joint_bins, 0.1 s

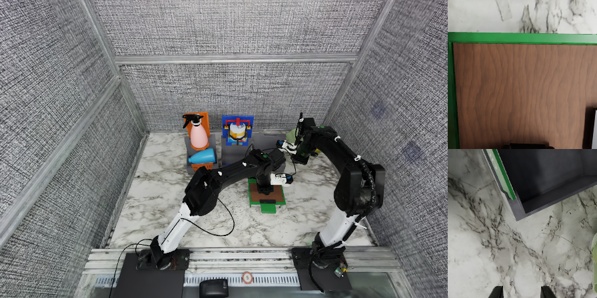R joints 3 102 87 -60 0 -61, 392 -280 149, 28 2 -96, 86 -44 24, 26. L joints -56 133 121 -65 10 34, 260 -129 90, -1 -26 -97, -100 3 0, 24. Camera -156 56 856, 66 1 -75, -1 -100 -2

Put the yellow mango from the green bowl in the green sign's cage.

128 128 128 128 128 128 72 127 126 125 133 123 128 0
